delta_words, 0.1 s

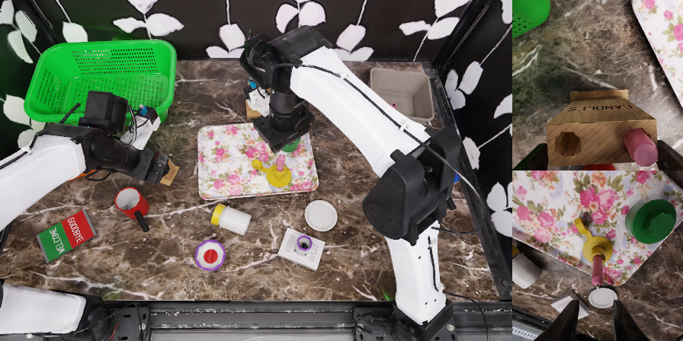R 60 565 350, 2 100 0, 81 -2 58, 32. L -246 639 342, 14 93 35, 93 0 -36, 92. Camera 719, 1 89 45, 100 -1 0

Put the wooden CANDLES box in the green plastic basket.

R right 0 open 1 L right 4 down 17 away 11 ccw 1 tipright 1 open 1
